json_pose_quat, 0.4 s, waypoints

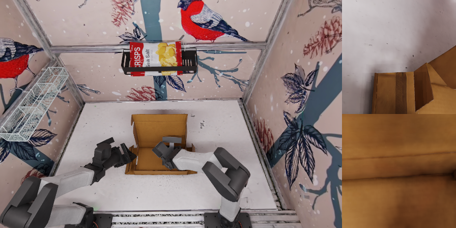R 282 -65 14, 63 -4 -78, -7 -100 -1, 41. L 289 158 35, 71 -38 -59, 1 -83 55, 69. Camera -127 -76 887, 65 1 -76, 0 -100 -2
{"right": {"position": [0.282, -0.065, 0.014], "rotation": [0.008, 0.942, -0.034, 0.335], "gripper": 0.041}, "left": {"position": [0.289, 0.158, 0.035], "rotation": [0.264, 0.884, 0.115, 0.368], "gripper": 0.069}}

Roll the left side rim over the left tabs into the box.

{"right": {"position": [0.276, -0.070, 0.008], "rotation": [0.021, 0.947, -0.032, 0.318], "gripper": 0.042}, "left": {"position": [0.295, 0.157, 0.044], "rotation": [0.268, 0.878, 0.113, 0.381], "gripper": 0.070}}
